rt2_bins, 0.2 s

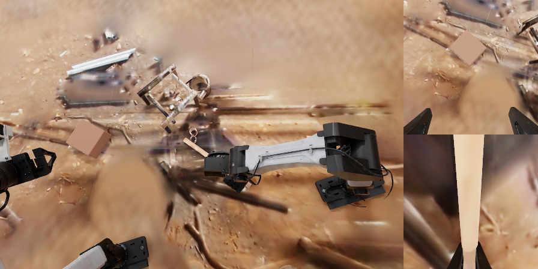R 120 -69 16, -2 0 -100, 59 -81 -2, 15. L 281 439 310, 49 -2 -87, -3 -100 0, 94. Camera 3 -18 855, 35 3 -94, -28 -95 -14

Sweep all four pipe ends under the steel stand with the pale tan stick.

0 126 133 129 127 125 127 254 128 128 128 128 128 128 0
